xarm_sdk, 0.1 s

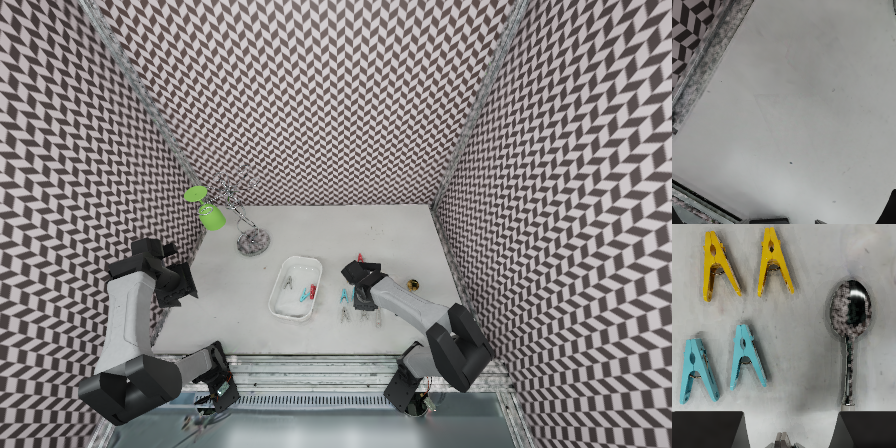R 192 -171 43, 32 -4 -95, -10 -99 1, 13. L 173 388 176, 26 15 -95, 51 -86 0, 48. Camera -113 -88 881, 64 2 -77, 0 -100 -2
right.set_servo_cartesian([192.2, -170.7, 42.9, 179.3, -18.6, -5.6])
right.set_gripper_position(148)
left.set_servo_cartesian([173.2, 387.9, 175.8, -179.9, -17.3, 30.3])
left.set_gripper_position(556)

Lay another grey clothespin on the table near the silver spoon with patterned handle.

right.set_servo_cartesian([190.0, -176.6, 32.2, 178.7, -18.2, -3.9])
right.set_gripper_position(0)
left.set_servo_cartesian([173.0, 387.9, 175.6, -179.9, -17.3, 30.3])
left.set_gripper_position(554)
